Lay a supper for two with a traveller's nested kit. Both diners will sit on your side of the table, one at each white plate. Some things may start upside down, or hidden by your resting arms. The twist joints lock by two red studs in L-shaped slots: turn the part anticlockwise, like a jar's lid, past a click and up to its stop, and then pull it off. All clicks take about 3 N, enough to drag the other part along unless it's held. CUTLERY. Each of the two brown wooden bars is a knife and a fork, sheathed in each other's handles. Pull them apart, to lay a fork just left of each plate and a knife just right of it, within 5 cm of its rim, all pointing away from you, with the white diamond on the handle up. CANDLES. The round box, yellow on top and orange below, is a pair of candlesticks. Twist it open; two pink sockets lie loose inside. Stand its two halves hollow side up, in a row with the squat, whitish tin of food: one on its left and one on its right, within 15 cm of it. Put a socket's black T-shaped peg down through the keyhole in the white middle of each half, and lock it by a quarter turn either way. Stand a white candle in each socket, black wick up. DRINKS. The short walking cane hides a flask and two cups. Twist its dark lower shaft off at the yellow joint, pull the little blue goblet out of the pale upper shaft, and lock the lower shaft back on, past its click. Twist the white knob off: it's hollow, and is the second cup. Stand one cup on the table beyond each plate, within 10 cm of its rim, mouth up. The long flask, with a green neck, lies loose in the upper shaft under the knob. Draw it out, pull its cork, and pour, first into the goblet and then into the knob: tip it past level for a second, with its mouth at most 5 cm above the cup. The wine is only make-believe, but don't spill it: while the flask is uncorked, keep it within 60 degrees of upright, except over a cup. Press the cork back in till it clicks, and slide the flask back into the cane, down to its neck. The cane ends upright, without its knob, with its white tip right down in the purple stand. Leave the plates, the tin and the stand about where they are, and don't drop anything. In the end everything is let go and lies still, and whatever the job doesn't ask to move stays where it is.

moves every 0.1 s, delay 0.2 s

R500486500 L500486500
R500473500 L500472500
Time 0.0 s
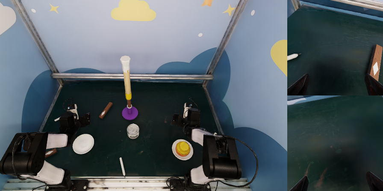C550 R567704379496563577599513495098 L408704380494549587598489513099

R501456490494499499500 L500457490493501500500
R502440484490499499500 L499446483487503500500
R503448472484498499500 L499460472479504500500
R504468458477498498500 L499484461472505501500
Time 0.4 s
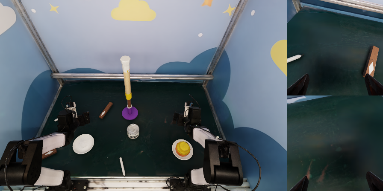C550 R567694378496566575599513495098 L408692379494551586598488513099

R506484444469497497500 L501501451464506502500
R506482438465496497500 L500500446462507502500
R508469443469495495500 L498482452468508503500
R508461449474494495500 L496472457473508503500
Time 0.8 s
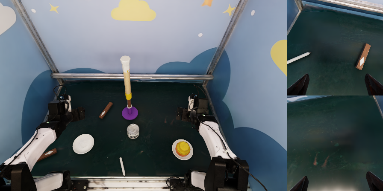C550 R569682369496580560599509494098 L407683371496570572599492513099

R508469450474494495500 L498474454472509503500
R508478450473495495500 L499480450469510503500
R506490459477496496500 L500492454470509502500
R504497468483497497500 L500499459474507501500
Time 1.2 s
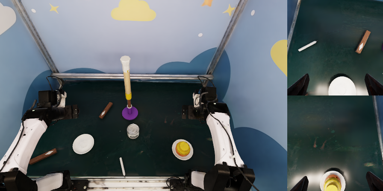C550 R571667359498590544600504497098 L405669363497582556600497508099

R502500477488498498500 L501503465479506500500
R502499485492498499500 L501500472484505500500
R503496491495499499500 L501497478488504500500
R503495493496499499500 L501496483491503500500
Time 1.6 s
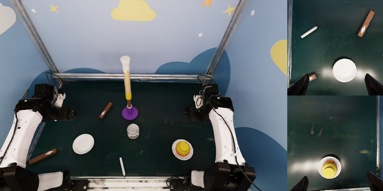C550 R572666353498594533600502499098 L405668355499591541600500505099

R503496494497499499500 L500495487493503501500
R502496495 L499494491494503501500
R502497496 L498493493495503501500
R502497496 L498495494496502501500
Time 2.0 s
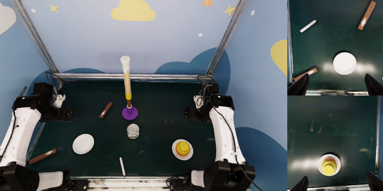C550 R572666352498595531600502499098 L405666352499594534600500502099

R502497497 L498498493496502501500
R502498497 L499500493496502501500
R501499498 L499500494497501501500
L499499495
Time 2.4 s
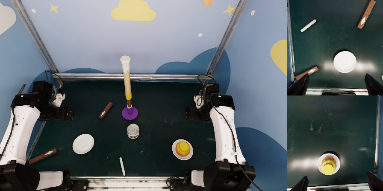C550 R572665352499595530600501500098 L405665352500595533600500501099

L499498496
L499498497
L499499498
L499501498
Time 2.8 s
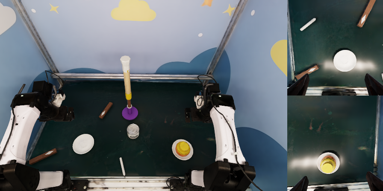C550 R572665351499596529600501500098 L405665351500595532600500501099

hold
hold
hold
hold
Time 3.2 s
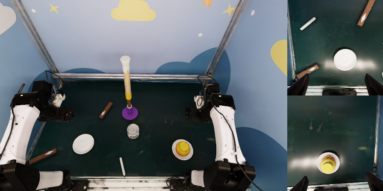C550 R572665351499596529600501500098 L405665351499595531600501500099

L497504498500495499460
L495507497500490499460
L491513494500482500468
L488517492501476500488
L486516492502473500494
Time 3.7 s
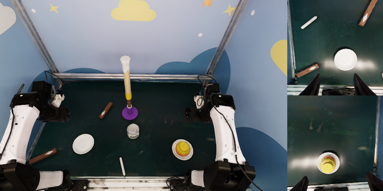C550 R572665351499596529600501500098 L404667350498596529600500506054

L484513494504471501500
L484513495505470501500
L483515494505469501500
L483516492504468501500
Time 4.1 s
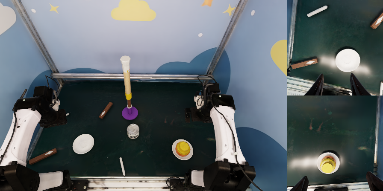C550 R572665351499596529600501500098 L400672347490596526595502530048

L484516492504467500500
L484516491504467500500
L484516491504467500500
L484516490503467500500
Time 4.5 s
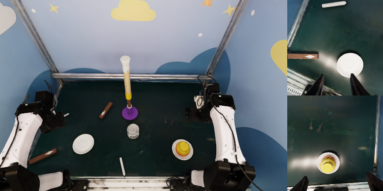C550 R572665351499596529600501500098 L396677344484596523585502553048

L485517490503468500500
L485518489503468500500
L485519488503468501500
L485519489503468501500
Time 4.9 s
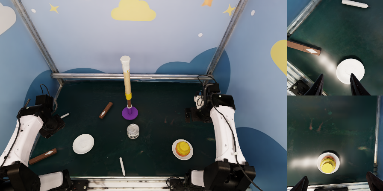C550 R572665351499596529600501500098 L392683341478596517566502575048

L485519489502467501500
L485519489502467501500
L485521488501467500500
L486523486500468500500
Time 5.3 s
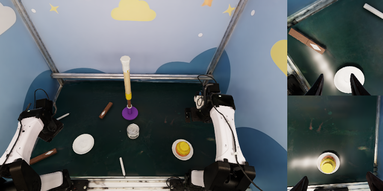C550 R572665351499596529600501500098 L387688338474596510538500592048

L486523486500468500500
L487523485500468500500
L487523485499468500500
L488523484499468500500
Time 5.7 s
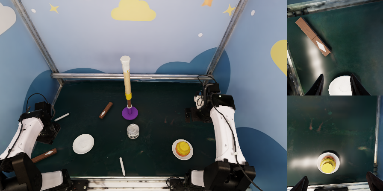C550 R572665351499596529600501500098 L383694335473596503513500599048

L489522484498470500500
L493517486498477500500
L494515487498480501500
L495514487498481501500
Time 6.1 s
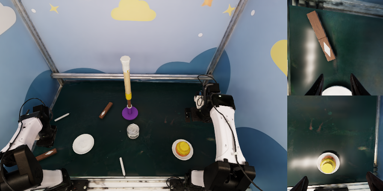C550 R572665351499596529600501500098 L379700332475597495482500598048

L495515486498482500500
L495514486497484500500
L496513487497486500500
L498513487497486500500
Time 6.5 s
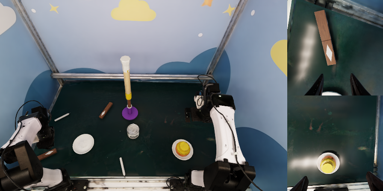C550 R572665351499596529600501500098 L377702331476597492466499594048

L498513486497486500500
L499512486496487500500
L500510488496491500500
L501508489496494500500
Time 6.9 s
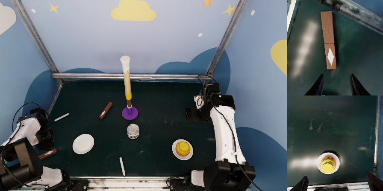C550 R572665351499596529600501500098 L375704329477597490456499590048

L502506489497496500500
L502506489496497500500
L503506489496497500500
L503505490496497500500
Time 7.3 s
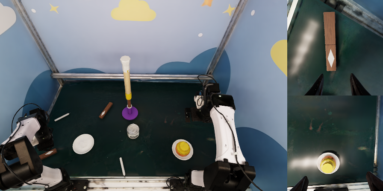C550 R572665351499596529600501500098 L375705329477597489453499588048

L503504491497498500500
L502502494
L502502495
L501500497
